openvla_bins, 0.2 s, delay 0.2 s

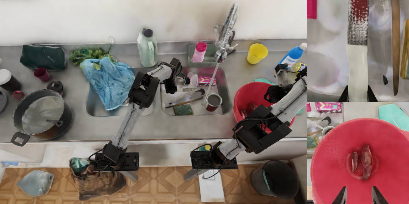R 494 -21 764, 1 12 99, 100 1 -1, 37. L 117 -67 1133, 22 42 88, 14 88 -45, 24. Camera 1037, -2 -47 -89

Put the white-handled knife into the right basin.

128 128 128 128 128 128 98 128 130 133 128 129 128 35
